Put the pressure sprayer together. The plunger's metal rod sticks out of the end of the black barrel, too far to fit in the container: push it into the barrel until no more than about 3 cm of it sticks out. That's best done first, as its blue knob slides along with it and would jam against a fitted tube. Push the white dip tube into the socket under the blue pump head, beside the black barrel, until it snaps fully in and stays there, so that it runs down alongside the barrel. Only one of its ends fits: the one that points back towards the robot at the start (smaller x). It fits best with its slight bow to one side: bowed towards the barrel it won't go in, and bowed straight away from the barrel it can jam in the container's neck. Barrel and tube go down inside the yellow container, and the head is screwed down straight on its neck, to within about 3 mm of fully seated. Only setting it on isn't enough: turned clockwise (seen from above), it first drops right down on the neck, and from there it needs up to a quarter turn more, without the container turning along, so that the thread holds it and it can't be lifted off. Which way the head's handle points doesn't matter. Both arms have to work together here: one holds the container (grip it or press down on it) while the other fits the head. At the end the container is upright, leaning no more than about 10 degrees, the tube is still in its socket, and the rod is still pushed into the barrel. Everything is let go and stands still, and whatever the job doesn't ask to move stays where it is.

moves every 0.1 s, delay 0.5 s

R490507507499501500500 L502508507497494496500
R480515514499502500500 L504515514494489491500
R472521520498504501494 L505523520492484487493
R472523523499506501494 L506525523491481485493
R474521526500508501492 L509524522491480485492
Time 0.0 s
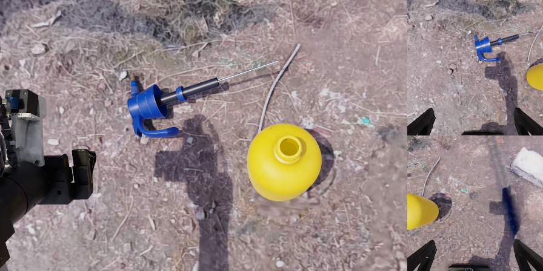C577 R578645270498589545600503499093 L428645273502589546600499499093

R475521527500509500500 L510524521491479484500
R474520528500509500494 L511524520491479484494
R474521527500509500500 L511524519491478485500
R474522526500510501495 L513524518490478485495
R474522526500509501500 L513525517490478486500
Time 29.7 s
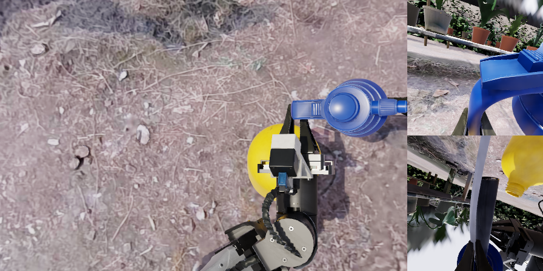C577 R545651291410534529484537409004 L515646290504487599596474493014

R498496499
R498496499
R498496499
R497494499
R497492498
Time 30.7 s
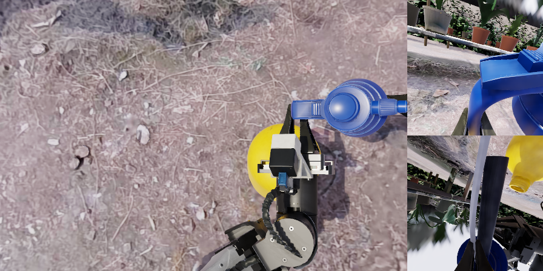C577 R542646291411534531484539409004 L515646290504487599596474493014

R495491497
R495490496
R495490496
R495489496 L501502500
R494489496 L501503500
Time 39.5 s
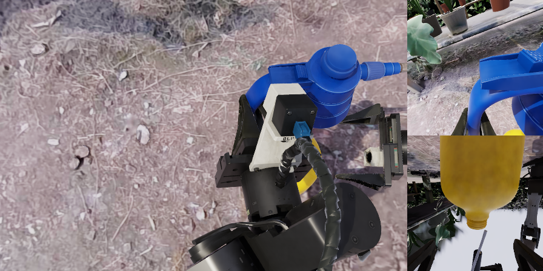C577 R534679279402520505494496400093 L497618285484527595595529507014

R501505496493500498500 L484476501510490491490
R501505496493499498500 L485477501509491491490
R501505496493499498500 L487479501508492492490
R501505496493499498500 L490485500506495495490
R501505497493500498500 L493490499504496497490
R501505497493500498500 L494492499503497498490
R501505497493500497500 L494493498503497499490
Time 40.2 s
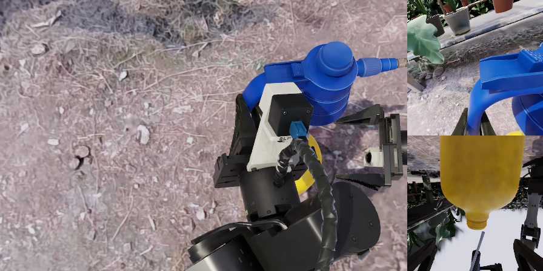C577 R533679279402520505494496400093 L496616286481525595596526512014

R501505497493500497500 L494494498502497499490
R501505497493500497500 L494494498502498499490
R501505496493499497500 L495494498502498499490
R501505496493499498500 L495494498502498499490
R501505496493499498500 L495494498502498499490
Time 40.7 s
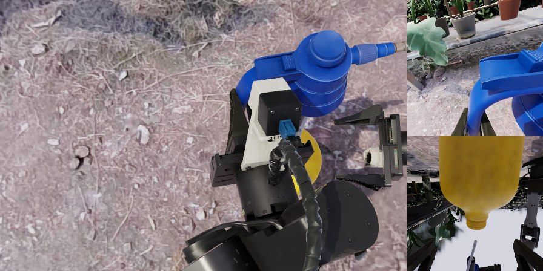C577 R533679279402519505495496400093 L495614286480522595596522515014

R501505496493499497500 L495494498502498499490
R501505497493500497500 L495494498502498499490
R501505497493500497500 L495494498502498499490
R501505497493499497500 L495495498
R501505497493499497500 L496495498
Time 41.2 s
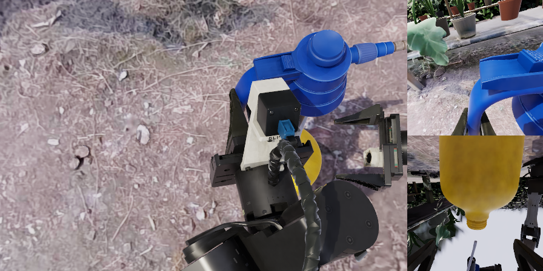C577 R533679279402520505494496400093 L495613286479522595596522516014

R501505496493499497500 L497496499
R501505497493499497500 L497496499
R501505497493499497500 L497496499
R501505497493499497500 L501504498500499501490
R501505497493499497500 L504511497499499503490
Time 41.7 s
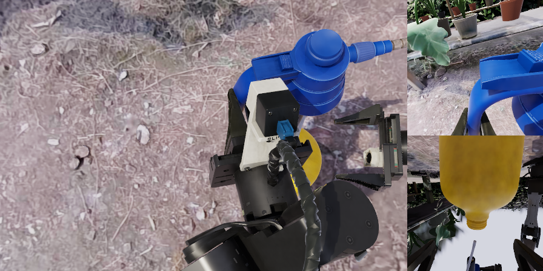C577 R533679279402520505494495400093 L494613286478521595596522517014

R501505497493499497500 L505519496498499503490
R501505497494499497500 L505528496497500505490
R501505497496499497500 L506535495497501505490
R501504498497500498500 L505535494497501504490
R501503498498500498500 L504525492
R500503498 L502515491
R500503498 L501511491502501498490
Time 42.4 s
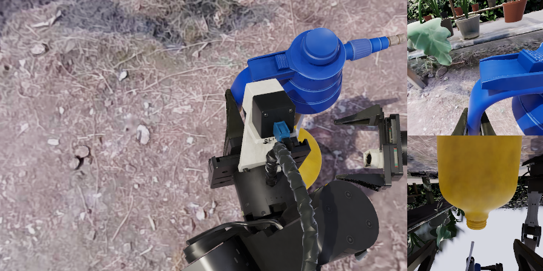C577 R533679278402520504495493400093 L494615286476521595596521520014

R501503499 L500507493
R501503498 L500507494
R500503498 L501506494
R500503498 L501509493
R501503498 L501509493
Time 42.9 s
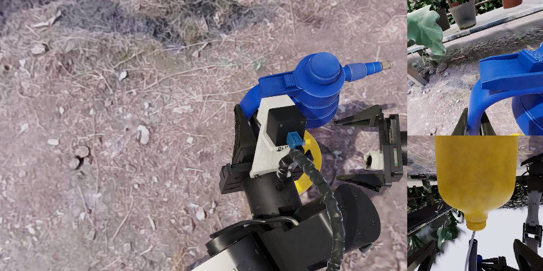C577 R533679278402520504494491401093 L495627285476524594595527518014

R501503498 L501510493
R501503498 L500508494
R500503498 L499505494
R500503498 L499502495
R500502498 L498500495
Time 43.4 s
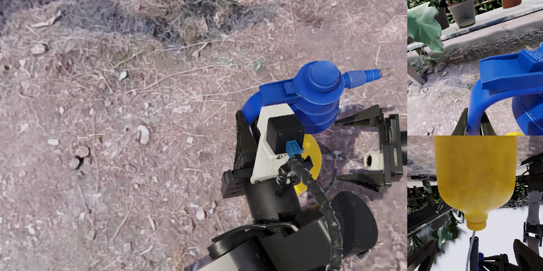C577 R533679278402520504494490401093 L496630284476523594595526518014

R500502498 L498501495
R500502498 L498501495
R500502498 L499501495
R500502498 L499502495
R500502498 L499502495
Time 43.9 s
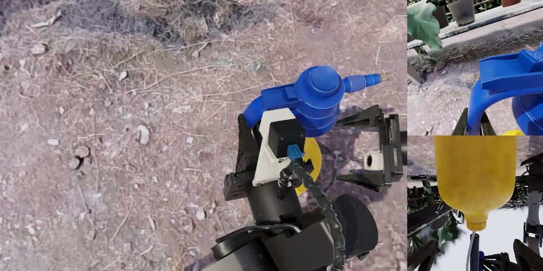C577 R534680278402521503494490401093 L496632283476523594595525518014

L499502495
L499502495
L499502495
L499502496
R500498499 L498502497
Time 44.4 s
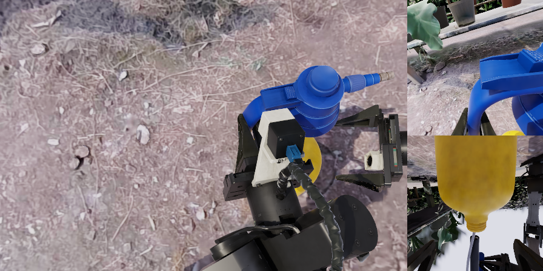C577 R534680278402522503494490401093 L496631283476523594595525518014

R500498500 L498502497
R500498500 L498502497
R500498500 L498502497
R500497500 L498502497
R500497500 L498501498
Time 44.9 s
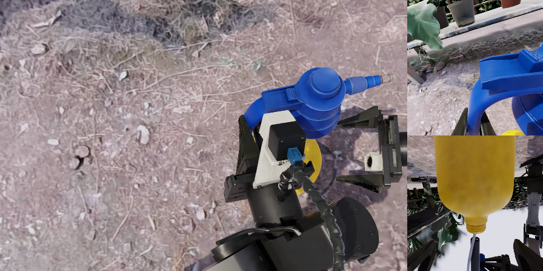C577 R534681278402522503495490401093 L497631283476522595595525518014

R500498500 L499501498
R500498500 L499501498
R500498500 L499501498
R500498500 L499501498
R500498500 L499501498
R500498500
R500498500
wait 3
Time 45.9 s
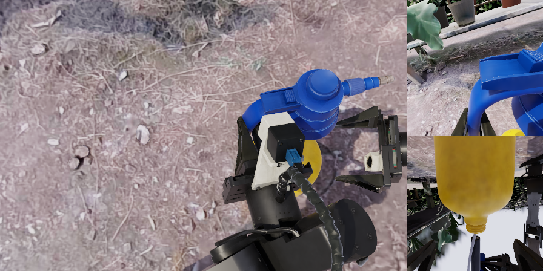C577 R534681278402522503495490401093 L496632282476522595595525518014

hold
L500503500
L501506499
L501507499
L502507499500501499490
L502506499
L502505499
L502504499501501497490
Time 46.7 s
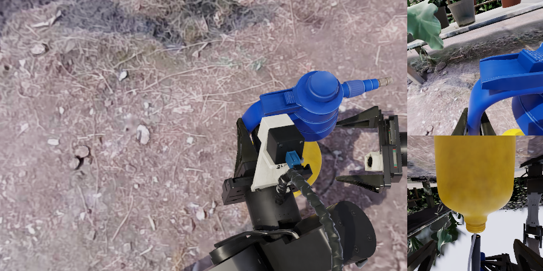C577 R534680278403522503495490401093 L496632282476522595595526518014

L502506500501501497490
L502505500
L503505500
L503505500
L502505500
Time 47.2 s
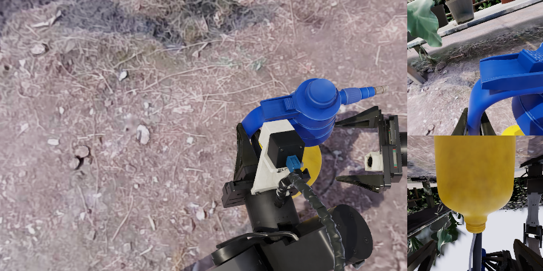C577 R534680278403522503495490401093 L496636281476523594595528517014

L502506500
L502506500
L502505500
L501505500
L501505501
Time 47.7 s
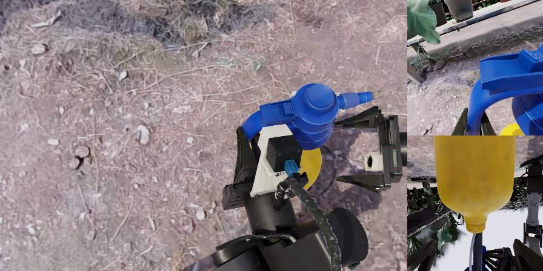C577 R534680278403522503495490401093 L496639281477523595595528517014

L501504500501500497490
L502505500
L502506500
L501506500
L501507500
